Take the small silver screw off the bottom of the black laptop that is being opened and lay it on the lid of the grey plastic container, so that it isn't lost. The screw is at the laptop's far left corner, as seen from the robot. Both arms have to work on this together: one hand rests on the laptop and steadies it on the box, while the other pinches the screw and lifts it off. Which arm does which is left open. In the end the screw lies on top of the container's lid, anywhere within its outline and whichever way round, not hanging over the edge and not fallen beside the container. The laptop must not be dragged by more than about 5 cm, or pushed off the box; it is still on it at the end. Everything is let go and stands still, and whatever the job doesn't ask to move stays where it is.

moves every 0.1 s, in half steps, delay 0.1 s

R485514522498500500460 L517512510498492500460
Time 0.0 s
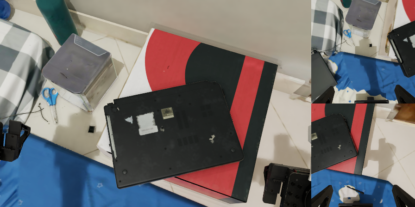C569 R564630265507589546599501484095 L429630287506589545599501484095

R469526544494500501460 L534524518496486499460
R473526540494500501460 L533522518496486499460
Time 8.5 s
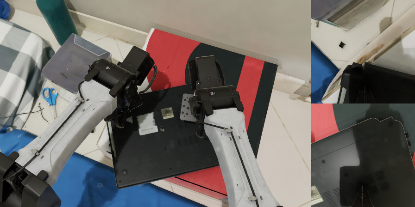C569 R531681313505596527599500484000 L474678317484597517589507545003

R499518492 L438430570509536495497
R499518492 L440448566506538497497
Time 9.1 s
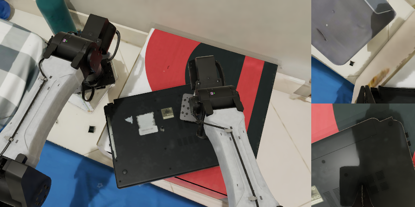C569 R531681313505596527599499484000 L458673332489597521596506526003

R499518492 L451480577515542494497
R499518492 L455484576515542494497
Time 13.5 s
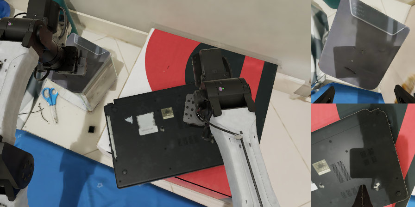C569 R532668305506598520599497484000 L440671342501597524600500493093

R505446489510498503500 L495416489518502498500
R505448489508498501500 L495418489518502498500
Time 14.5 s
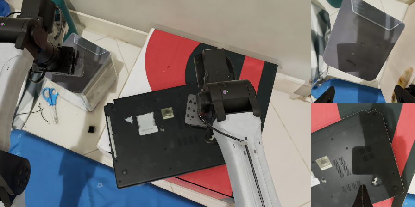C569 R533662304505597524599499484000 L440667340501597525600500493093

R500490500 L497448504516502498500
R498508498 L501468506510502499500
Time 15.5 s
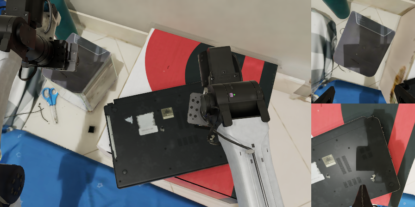C569 R533659304505597525599499485000 L439658340502594533600501492093

R500508502 L502514502
R500506502 L502512502
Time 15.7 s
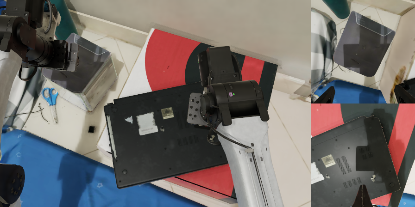C569 R533660304505597524599499485000 L439659340502595533600501492093

L502510500
L500504500
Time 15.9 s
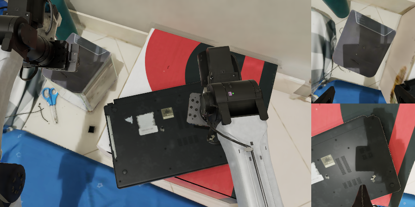C569 R533660304505597524599499485000 L439660340502595532600501492093

hold
hold
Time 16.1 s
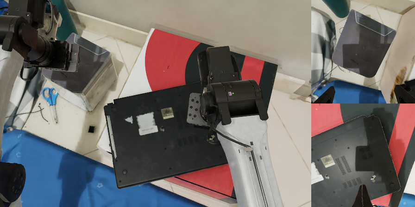C569 R533660304505597524599499485000 L439660340502595532600501492093

hold
hold
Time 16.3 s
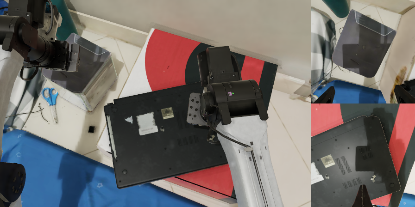C569 R533660304505597524599499485000 L439660340502595532600501492093

hold
hold
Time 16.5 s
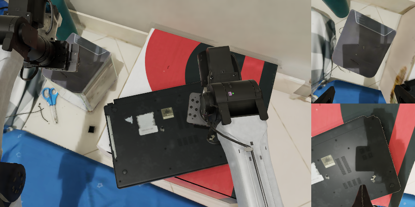C569 R533660304505597524599499485000 L439660340502595532600501492093

hold
hold
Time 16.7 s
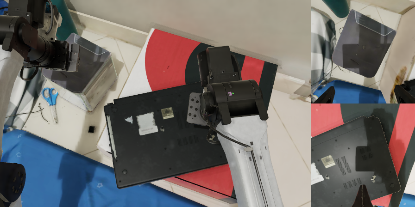C569 R533660304505597524599499485000 L439660340502595532600501492093

hold
hold
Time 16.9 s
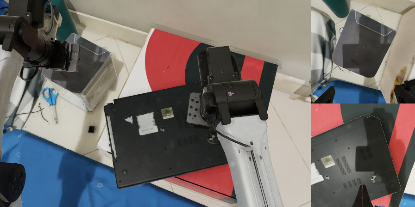C569 R533661304505597524599499485000 L439660340502595532600501492093

hold
hold
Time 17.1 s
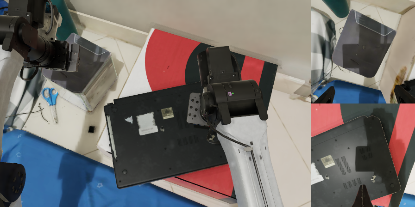C569 R533661304505597524599499485000 L439660340502595532600501492093

done
